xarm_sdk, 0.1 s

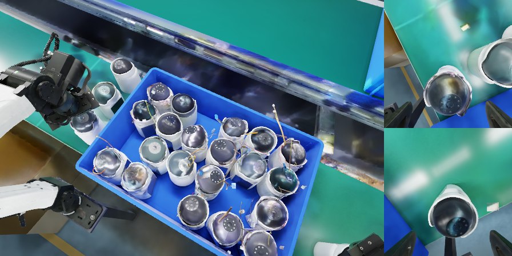R 243 -452 166, 21 -12 -97, -50 -86 0, 91. L 234 405 166, 16 37 -91, 90 -44 -2, 92. Camera 117 -60 735, 37 20 -90, 48 -88 0
right.set_servo_cartesian([243.3, -452.3, 165.7, 179.9, -14.0, -30.3])
right.set_gripper_position(827)
left.set_servo_cartesian([233.9, 404.6, 165.8, -178.8, -24.0, 63.5])
left.set_gripper_position(834)

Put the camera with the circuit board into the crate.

right.set_servo_cartesian([246.3, -454.4, 158.8, 180.1, -14.1, -30.4])
right.set_gripper_position(824)
left.set_servo_cartesian([235.8, 405.5, 156.6, -179.1, -24.0, 63.4])
left.set_gripper_position(833)
